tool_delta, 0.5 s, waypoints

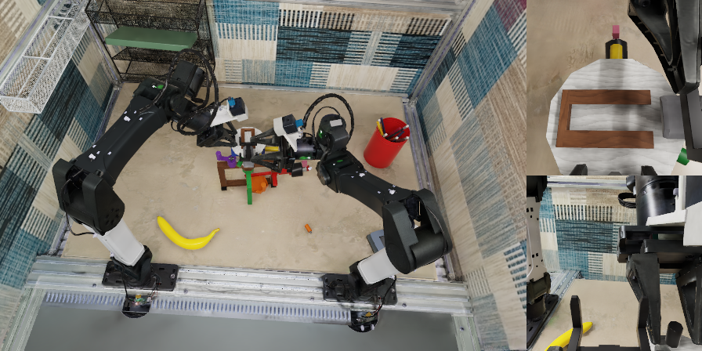R -4 654 444, -100 -1 -4, -4 -1 100, 51. L -67 686 501, 70 72 4, 5 1 -100, 31. Camera 946, 2 87 49, 100 -2 0

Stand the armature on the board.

R500500500500500500460 L500500500500500501469
